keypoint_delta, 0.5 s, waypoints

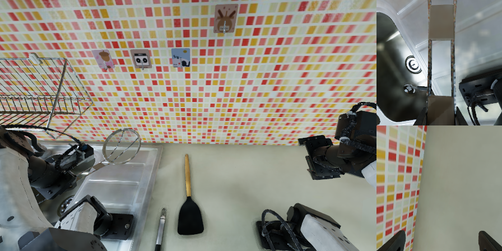R 406 405 261, 25 82 52, 11 51 -85, 80. L -393 410 180, -16 96 21, 84 24 -48, 26. Camera 565, -2 68 73, 100 3 0

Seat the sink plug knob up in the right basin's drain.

R501501495499510493497504479 L437513491481497483521512453
